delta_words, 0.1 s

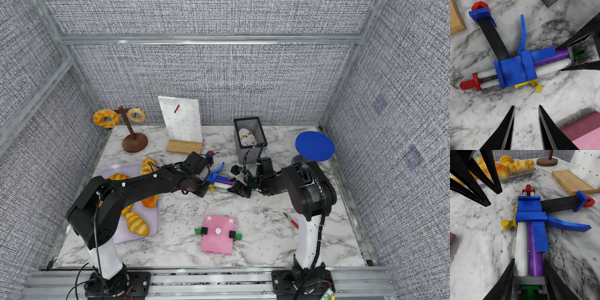R 27 857 495, -84 50 23, 27 0 96, 41. L -90 810 461, 25 89 37, 85 -2 -53, 34. Camera 878, 0 78 63, 100 0 0

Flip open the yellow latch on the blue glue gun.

R right 0 close 41 L right 11 up 7 away 1 tipaway 4 ccw 11 tipright 2 close 1
